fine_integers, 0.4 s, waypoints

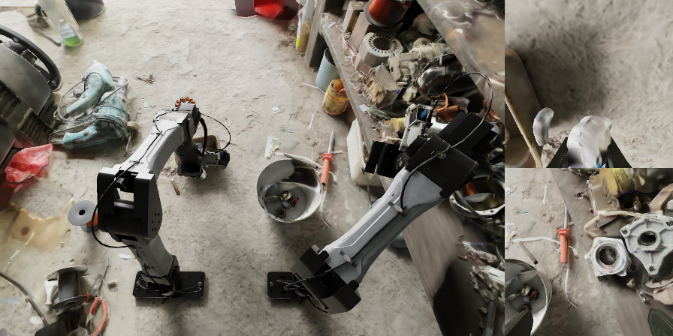R 228 -361 330, 58 -15 -80, -27 -96 -1, 92. L 315 131 105, -2 -8 -100, -100 -5 2, 27. Camera -93 -34 858, 49 -1 -87, 1 -100 2
22792,-36143,32991,28863,-3944,9540,9220,31502,13090,10489,22233,-21173,679,2692

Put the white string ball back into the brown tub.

22787,-36127,32987,28863,-3965,9519,9220,34343,13848,11005,26465,-15852,504,2180
